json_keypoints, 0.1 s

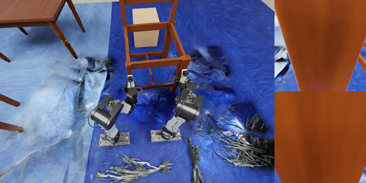R 397 -322 250, 100 2 -2, 2 -100 3, 50. L 384 42 238, 100 7 -7, 7 -100 0, 28. Camera -122 10 957, 49 -2 -87, -7 -100 -2
{"right": {"points": [276.6, -324.3, 252.1, 396.0, -287.6, 249.1, 397.1, -357.4, 251.5]}, "left": {"points": [264.5, 34.0, 246.1, 385.6, 18.2, 238.2, 382.3, 66.3, 238.3]}}

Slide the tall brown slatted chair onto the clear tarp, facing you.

{"right": {"points": [266.1, -322.7, 252.6, 385.7, -304.3, 250.2, 386.5, -335.2, 250.0]}, "left": {"points": [265.3, 41.0, 246.5, 385.6, 36.3, 243.6, 384.7, 56.3, 243.9]}}
